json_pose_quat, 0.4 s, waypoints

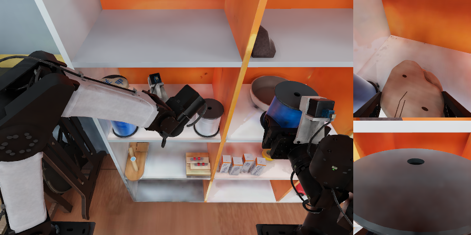R 217 -253 496, 99 0 -14, 0 -100 -1, 75. L 373 64 382, 83 31 -47, 35 -94 0, 81. Camera -93 -10 862, 65 2 -76, 1 -100 -1
{"right": {"position": [0.217, -0.253, 0.496], "rotation": [0.003, -0.753, 0.002, -0.658], "gripper": 0.075}, "left": {"position": [0.373, 0.064, 0.382], "rotation": [0.091, -0.845, -0.151, -0.505], "gripper": 0.081}}

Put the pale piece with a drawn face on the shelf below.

{"right": {"gripper": 0.034}, "left": {"position": [0.338, 0.052, 0.424], "rotation": [0.072, -0.836, -0.155, -0.521], "gripper": 0.040}}
